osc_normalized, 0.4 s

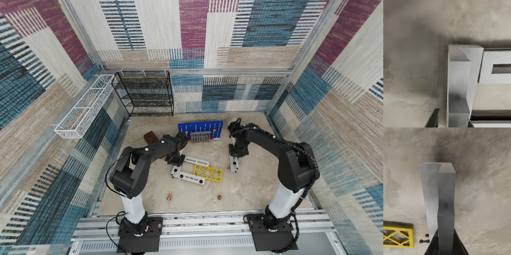R 316 -203 68, -5 -2 -100, -11 -99 2, 10. L 296 149 29, -2 2 -100, -31 -95 -1, 25. Camera -46 56 799, 63 -1 -77, -3 -100 -1

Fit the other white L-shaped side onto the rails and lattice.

[-0.210, 0.091, -0.002, -0.004, 0.000, -0.080, 1.00, -0.001, 0.001, 0.000, 0.000, 0.000, 0.000, 0.46]
